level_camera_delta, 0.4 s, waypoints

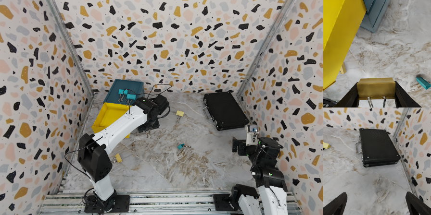R 417 664 385, 13 46 88, 98 -16 -5, 89. L -63 672 452, -16 92 35, 94 4 33, 49. Camera 874, 2 75 66, 100 -3 0

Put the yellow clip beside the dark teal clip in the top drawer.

R500500500500500500500 L351431558505556496457
